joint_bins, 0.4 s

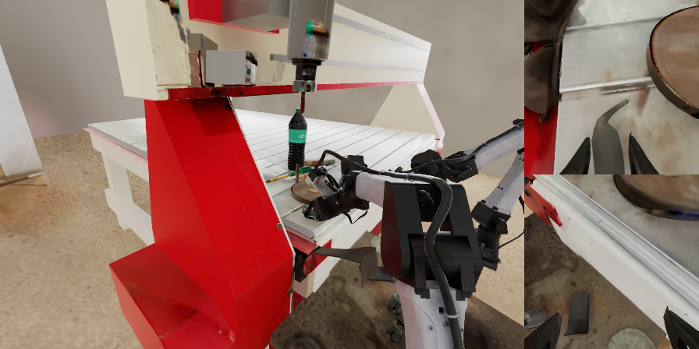R joints 43 73 41 -7 5 -4, 280 -180 195, 63 48 -61, 67 -74 11, 91. L joints -51 121 105 -33 -32 -28, 418 53 219, 77 -9 -63, -16 -99 -5, 33. Camera 74 638 605, 64 -68 -37, -73 -69 0

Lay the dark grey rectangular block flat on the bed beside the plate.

141 134 101 155 138 131 255 120 153 171 87 103 92 78
